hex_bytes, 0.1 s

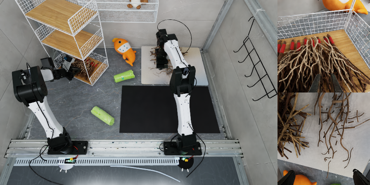R 157 790 696, -2 97 23, 4 23 -97, 86. L -376 826 657, 62 46 64, 73 -2 -69, 16. Camera 891, 2 86 51, 100 -3 0

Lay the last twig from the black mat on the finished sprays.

800800800800800800013800800800800800800D19
